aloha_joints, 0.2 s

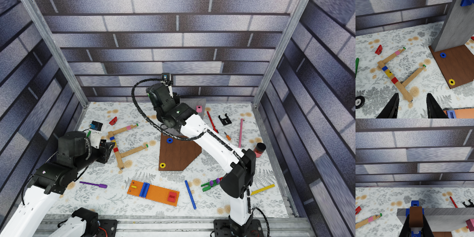R joints 47 109 117 -37 43 21, 439 -10 359, 93 0 -36, 0 -100 -1, 14. L joints -17 46 54 -43 1 1, 260 225 261, 79 -25 -57, -30 -95 -1, 38. Camera -122 -53 875, 64 0 -77, 0 -100 0
[-0.290, 0.802, 0.951, -0.745, 0.009, 0.013, 0.41, 0.814, 1.905, 2.048, -0.642, 0.747, 0.360, 0.14]

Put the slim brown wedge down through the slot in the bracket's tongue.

[-0.290, 0.802, 0.951, -0.745, 0.009, 0.013, 0.42, 0.775, 1.971, 2.123, -0.638, 0.702, 0.333, 0.00]
